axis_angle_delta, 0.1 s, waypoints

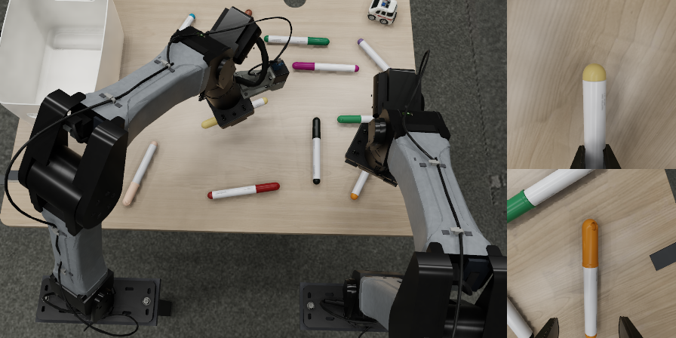R 248 -250 66, 18 -9 -98, -45 -89 0, 46. L 349 -1 48, 10 -18 -98, -90 -43 -2, 13. Camera -26 -45 855, 31 1 -95, 3 -100 0

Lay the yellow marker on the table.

right position: 0.0 0.0 0.0; rotation: 0.68 -0.64 0.36 0.3; gripper: 4.6
left position: 3.0 0.2 0.4; rotation: -0.03 0.09 1.00 16.2; gripper: 0.9
